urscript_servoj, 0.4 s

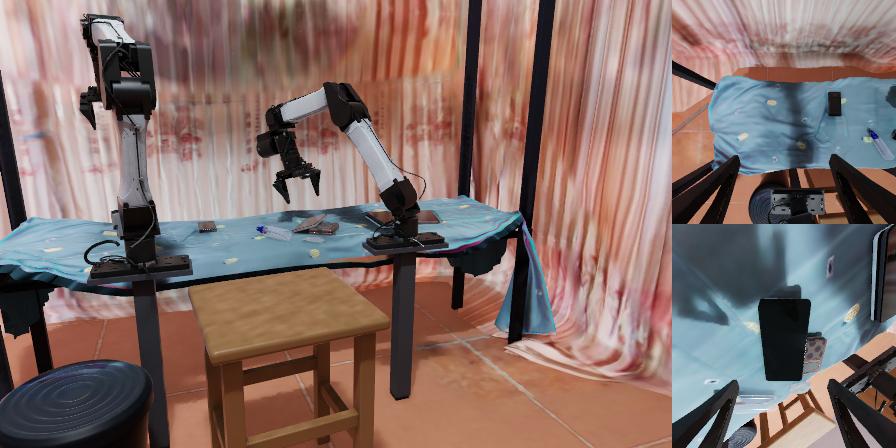R joints 35 127 110 -89 6 67, 309 -123 95, -15 -24 -96, -49 -82 29, 95. L joints 14 76 97 -82 6 12, 276 372 316, 49 2 -87, 1 -100 -2, 95. Camera -1072 228 367, 92 -31 -25, -32 -95 0
servoj([0.6161, 2.2154, 1.9281, -1.5539, 0.1117, 1.1696]) # right
rq_move(0) # right
servoj([0.2481, 1.3271, 1.6899, -1.4362, 0.1045, 0.2110]) # left
rq_move(0) # left

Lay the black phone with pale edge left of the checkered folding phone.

servoj([0.6000, 2.2099, 1.7460, -1.3810, 0.1178, 1.1541]) # right
rq_move(19) # right
